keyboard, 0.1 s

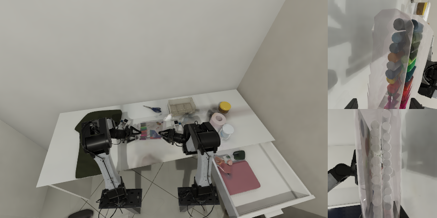R -5 800 456, -95 13 29, 13 99 -2, 26. L -152 821 458, 88 44 18, 42 -90 12, 59. Camera 883, 1 77 64, 100 -2 0

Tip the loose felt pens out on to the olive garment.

R> x26 L> a1 r3
